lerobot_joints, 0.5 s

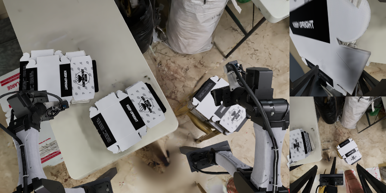R joints -14 76 99 -85 -5 -12, 266 -357 306, 48 -1 -88, -1 -100 1, 92. L joints 9 105 87 -42 7 107, 462 367 147, 53 -4 -85, -84 15 -52, 90. Camera 165 -19 1028, 22 -5 -97, -28 -96 -1
{"right_j1.pos": -13.6, "right_j2.pos": 76.0, "right_j3.pos": 98.8, "right_j4.pos": -85.4, "right_j5.pos": -5.1, "right_j6.pos": -11.7, "right_grip.pos": 100, "left_j1.pos": 9.5, "left_j2.pos": 104.9, "left_j3.pos": 87.4, "left_j4.pos": -41.9, "left_j5.pos": 7.5, "left_j6.pos": 106.8, "left_grip.pos": 98}

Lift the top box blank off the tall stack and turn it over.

{"right_j1.pos": -13.6, "right_j2.pos": 76.0, "right_j3.pos": 98.8, "right_j4.pos": -85.4, "right_j5.pos": -5.1, "right_j6.pos": -11.7, "right_grip.pos": 100, "left_j1.pos": 9.0, "left_j2.pos": 105.0, "left_j3.pos": 85.1, "left_j4.pos": -39.4, "left_j5.pos": 7.5, "left_j6.pos": 106.4, "left_grip.pos": 98}
